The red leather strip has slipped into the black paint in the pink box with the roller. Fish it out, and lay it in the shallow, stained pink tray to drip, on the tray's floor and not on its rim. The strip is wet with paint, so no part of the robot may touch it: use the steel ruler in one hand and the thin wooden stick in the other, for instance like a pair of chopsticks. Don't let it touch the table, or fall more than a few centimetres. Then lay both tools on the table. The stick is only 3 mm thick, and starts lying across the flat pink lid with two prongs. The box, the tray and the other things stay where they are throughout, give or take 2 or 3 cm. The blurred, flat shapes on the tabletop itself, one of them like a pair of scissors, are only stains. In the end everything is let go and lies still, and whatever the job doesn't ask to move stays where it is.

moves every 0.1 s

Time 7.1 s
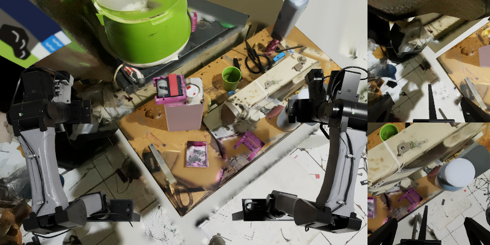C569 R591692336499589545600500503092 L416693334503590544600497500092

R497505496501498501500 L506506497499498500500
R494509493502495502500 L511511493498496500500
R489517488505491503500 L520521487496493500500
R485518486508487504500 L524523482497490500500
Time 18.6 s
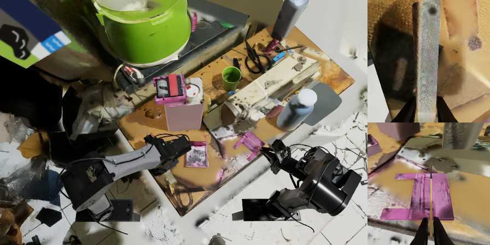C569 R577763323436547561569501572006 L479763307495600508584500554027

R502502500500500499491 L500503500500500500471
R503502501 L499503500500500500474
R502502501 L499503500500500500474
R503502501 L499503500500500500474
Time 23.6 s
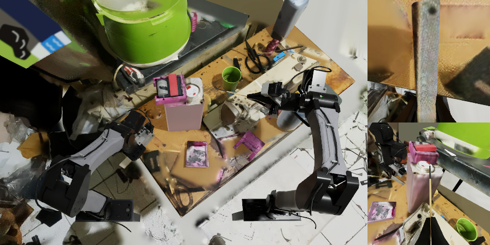C569 R549695350409529528522477595002 L451762320503600504575500434026

R468473532497496505499 L503492520504522495490
R466476530495497503499 L503492520504522495490
R465476528494500500499 L503494519503522495490
R463476526493502498499 L503495518503521495490
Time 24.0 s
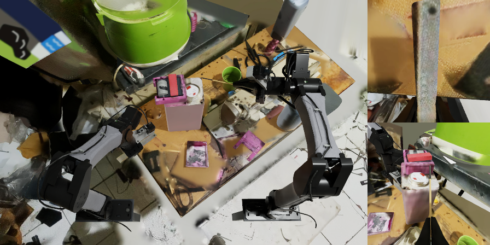C569 R538692359407531521517485597002 L449763324505600504562500422026

R466478520492503497499 L503496516502519495490
R469476510490507495499 L503498513502515495490
R472475503488512492499 L504500510501511496490
R483473486488515488499 L504500508501507497490
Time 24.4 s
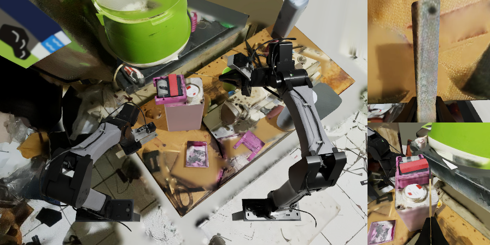C569 R526689361411541521520494598002 L449763326507600505552500415026

R494472474488518486499 L504499506500505497490
R505474467490518485499 L503498505500503497518
R509473463493516486499 L503498505500503497518
R505476472496511489499 L501495504501502496528
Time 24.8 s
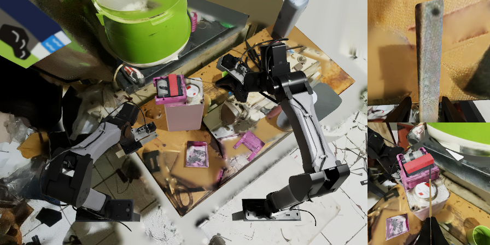C569 R525686353422557526532501595002 L449763327507600505550501414045

R502482481498508492499 L501492500501502494513
R502487490499506496499 L500491499505501487507
R502487494501504499499 L499490498509501481500
R502484496502503501499 L499489498513502477500
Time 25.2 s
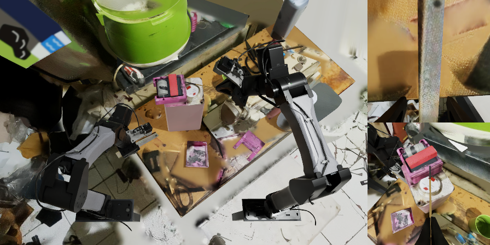C569 R525687351428564527536502593002 L446764325515598508552499415054

R501482496503502502499 L502487501515503474500
R500481496504501502499 L507485507518504472500
R499480497504501503499 L509482511521504471500
R499479497505501503499 L510481512522505471500
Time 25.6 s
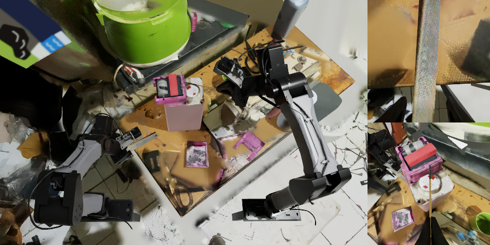C569 R525687350429565527537503593002 L444765322536592518555495417054

R499479497505500503499 L510481512523506471500
R499479497505500503499 L509481512524506471500
R499479497505500503499 L508480512525506471500
R498479497505500503499 L508478512526506471500
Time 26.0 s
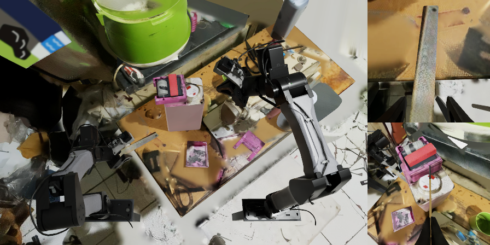C569 R525687350429565527538503593002 L443765322556577531556493417054

R498479497505500503499 L507478512527507472500
R498479497505500504499 L507480510526507472500
R498480497505500504499 L507480510527506472500
R498480497505500503499 L507479511528506472500
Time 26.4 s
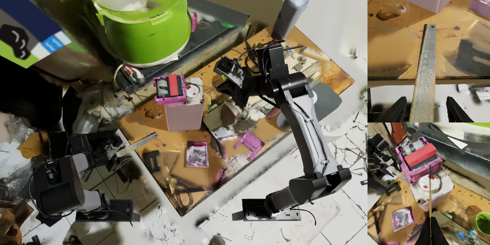C569 R525687350429565527538503593002 L443766321572556540554490417054

R498480497505500503499 L506478512529505473500
R498480497505500504499 L505477512527504477500
R498480497505500504499 L503476511526503481500
R498480497505500504499 L501475511522503487500
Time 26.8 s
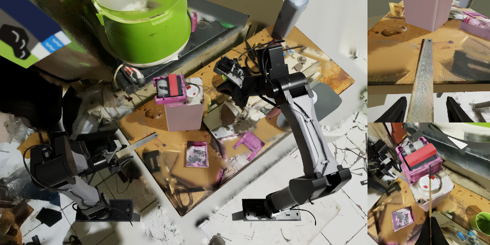C569 R525687350429565527538503593002 L444766322581535546552492415054

R498480497505500503499 L500477510517503491500
R498480497505500504499 L499479508513502494500
R498480498505500503499 L500483506510502494500
R499481498505500503499 L499485505508502495500
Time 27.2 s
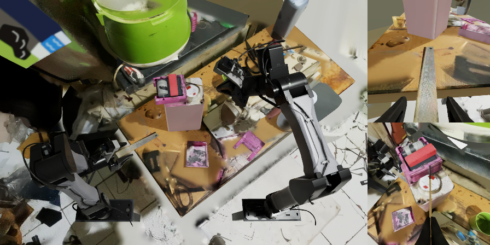C569 R525687350429565527538503593002 L444764324583529548551498414054

R499481497505500503499 L500487503506501495500
R499482497505500503499 L500487503505501495500
R499482497504500503499 L500488503505501495500
R499482497504500503499 L500488502505501495500
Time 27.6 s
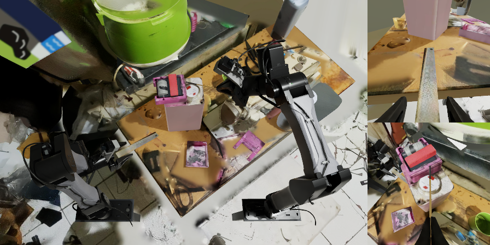C569 R525687350429565527538503593002 L444763324583529548551499414054

R499482497504500503499 L500488502505502495500
R499483497504500503499 L500488501504502495500
R499483497504500503499 L500488501504501495500
R499485497504500503499 L500488502504501494500
